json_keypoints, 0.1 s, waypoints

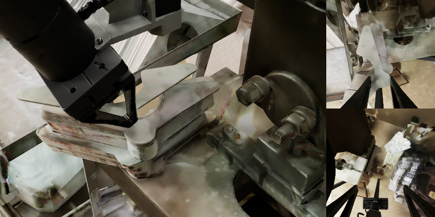R 279 -352 303, 48 1 -88, 1 -100 -1, 93. L 253 161 123, 37 -26 -89, -50 -87 4, 40. Camera -26 -47 460, 62 34 -70, 49 -87 0
{"right": {"points": [222.4, -353.1, 408.4, 278.8, -294.9, 303.3, 280.1, -408.1, 302.3]}, "left": {"points": [209.0, 192.2, 230.1, 238.2, 135.3, 124.2, 268.4, 187.6, 121.6]}}

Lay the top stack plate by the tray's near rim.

{"left": {"points": [213.4, 215.7, 242.9, 268.4, 181.2, 139.0, 273.4, 230.4, 137.1]}}
